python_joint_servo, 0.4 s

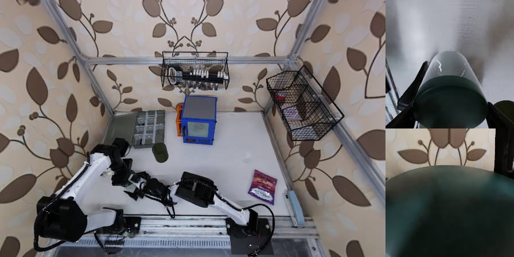R joints 72 144 75 60 1 0, 192 283 36, 31 94 -13, 95 -32 0, 94. L joints -8 73 57 -74 -1 -101, 195 283 110, 0 1 -100, 100 6 0, 82. Camera -127 -61 895, 63 2 -78, 1 -100 -2
right.servo_j([1.253, 2.505, 1.312, 1.050, 0.013, -0.004])
right.gripper.move(0.094)
left.servo_j([-0.134, 1.272, 0.987, -1.298, -0.011, -1.757])
left.gripper.move(0.082)

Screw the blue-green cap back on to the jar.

right.gripper.move(0.052)
left.gripper.move(0.041)
